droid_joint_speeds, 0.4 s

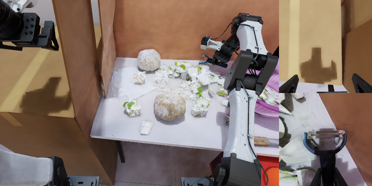R joints -17 163 166 -77 -11 -75, 566 -370 49, 32 11 -94, 82 -53 21, 24. L joints 12 77 99 -83 6 11, 279 272 323, 48 0 -88, 0 -100 -1, 95. Camera -83 -1 568, 64 1 -76, 1 -100 0

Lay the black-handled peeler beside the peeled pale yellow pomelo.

[0.00, -0.35, -0.04, -0.33, 0.00, 0.00, 0.87, 0.00, 0.00, 0.00, 0.00, 0.00, 0.00, 0.00]
